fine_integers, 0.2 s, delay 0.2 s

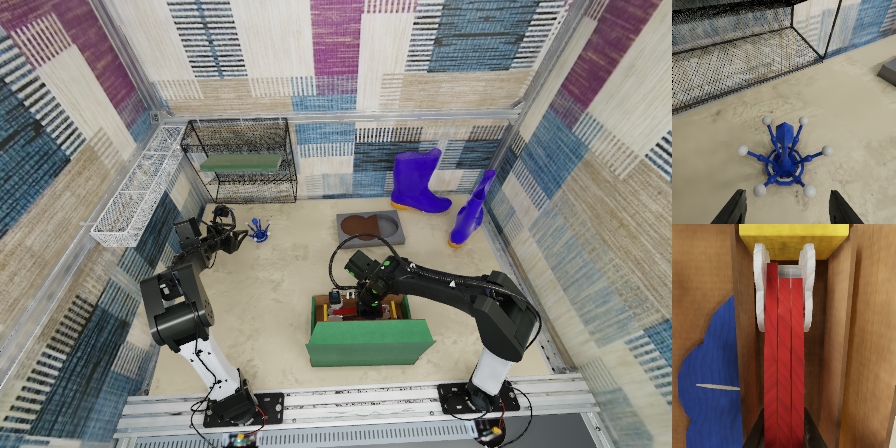R 228 -15 57, 0 25 -97, 100 0 0, 17. L 500 373 129, 78 -46 -42, -51 -86 0, 50. Camera -104 67 878, 63 -2 -77, -4 -100 -1
22760,-1465,5672,-20892,-20796,-2641,1742,50008,37285,12877,23459,-6450,14962,5046

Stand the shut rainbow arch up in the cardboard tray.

22974,-902,4720,-20466,-20315,-3303,0,50039,37332,12889,23463,-6452,14972,5007
